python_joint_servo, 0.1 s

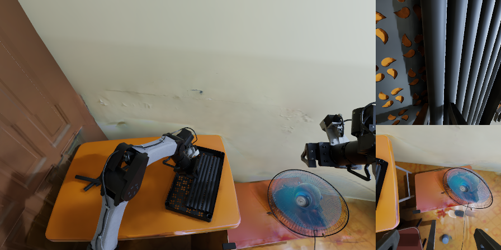R joints -12 77 100 -83 -5 -11, 283 -353 310, 49 -1 -87, 0 -100 1, 92. L joints -28 124 91 -47 29 -18, 351 30 24, -11 -49 -87, -20 -84 50, 23. Camera -85 34 819, 68 4 -73, 6 -100 0
right.servo_j([-0.218, 1.345, 1.743, -1.452, -0.087, -0.194])
right.gripper.move(0.092)
left.servo_j([-0.495, 2.173, 1.593, -0.821, 0.512, -0.313])
left.gripper.move(0.023)

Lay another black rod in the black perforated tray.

left.servo_j([-0.491, 2.154, 1.614, -0.860, 0.510, -0.310])
left.gripper.move(0.022)
